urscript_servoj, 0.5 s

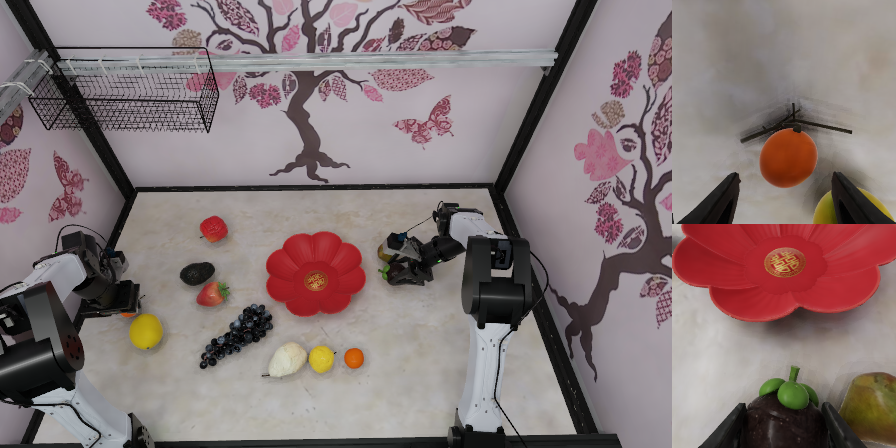R joints -5 129 95 -61 -47 -95, 413 -212 45, -1 74 -67, 100 -1 -3, 56. L joints 24 103 67 -46 3 17, 321 439 43, 15 2 -99, 12 -99 0, 65. Camera -124 -58 889, 64 -1 -77, -2 -100 0
servoj([-0.0802, 2.2538, 1.6502, -1.0579, -0.8266, -1.6655]) # right
rq_move(104) # right
servoj([0.4180, 1.8030, 1.1743, -0.8073, 0.0542, 0.2943]) # left
rq_move(77) # left

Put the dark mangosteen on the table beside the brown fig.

servoj([-0.0729, 2.2768, 1.6362, -0.9916, -0.8239, -1.6564]) # right
rq_move(65) # right
servoj([0.4134, 1.8517, 1.1405, -0.6882, 0.0726, 0.2961]) # left
rq_move(79) # left
